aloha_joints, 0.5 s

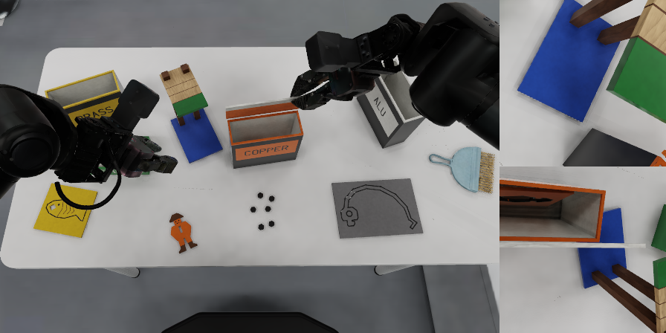R joints -77 -47 76 -96 -20 26 59, 540 -87 217, 14 53 -84, 95 16 26, 4. L joints -45 53 -42 -111 84 76 21, 458 186 117, 35 -28 -89, -61 -79 1, 36. Camera 145 8 848, 37 -1 -93, 0 -100 1
[-0.790, 0.926, -0.732, -1.943, 1.471, 1.325, 0.363, 0.38, -1.335, -0.819, 1.321, -1.673, -0.341, 0.456, 1.023, 0.04]

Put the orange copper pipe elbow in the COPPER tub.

[-0.852, 0.935, -0.753, -1.544, 1.860, 1.314, 0.777, 0.39, -1.335, -0.819, 1.321, -1.673, -0.341, 0.456, 1.023, 0.00]
